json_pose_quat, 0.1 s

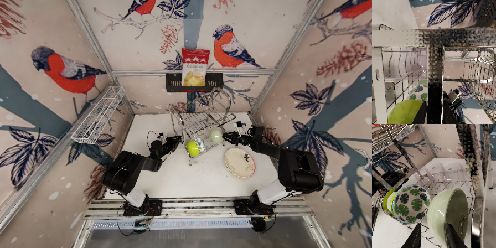R 377 -197 158, 39 90 -21, 76 -44 -47, 29. L 372 108 146, 71 -70 -10, 6 -8 100, 19. Camera -48 62 797, 64 0 -77, -1 -100 -1
{"right": {"position": [0.377, -0.197, 0.158], "rotation": [0.466, -0.735, -0.249, -0.424], "gripper": 0.029}, "left": {"position": [0.372, 0.108, 0.146], "rotation": [0.619, 0.685, 0.281, 0.264], "gripper": 0.019}}

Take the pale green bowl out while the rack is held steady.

{"right": {"position": [0.383, -0.191, 0.147], "rotation": [0.469, -0.741, -0.236, -0.419], "gripper": 0.030}, "left": {"position": [0.373, 0.110, 0.145], "rotation": [0.617, 0.685, 0.284, 0.265], "gripper": 0.005}}
